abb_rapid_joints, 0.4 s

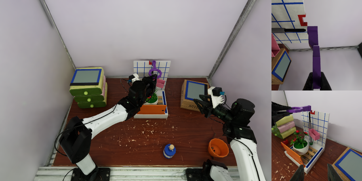R joints -15 48 43 -9 -49 -13, 299 -252 307, 79 57 -21, 59 -81 0, 38. L joints -44 95 72 23 -14 -89, 410 -36 350, 86 -50 -1, 0 -3 100, 10. Camera -117 54 883, 63 2 -78, 1 -100 -1
T_ROB_R: MoveAbsJ [-15.3,48.4,42.6,-8.6,-49.4,-12.6], vmax, fine, tool0;
T_ROB_R: g_MoveTo 38.1;
T_ROB_L: MoveAbsJ [-44.3,95.1,72.3,23.3,-14.4,-88.6], vmax, fine, tool0;
T_ROB_L: g_MoveTo 9.9;

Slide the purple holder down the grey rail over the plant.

T_ROB_R: g_MoveTo 37.6;
T_ROB_L: MoveAbsJ [-44.5,95.8,70.7,25.0,-15.1,-88.6], vmax, fine, tool0;
T_ROB_L: g_MoveTo 0.0;
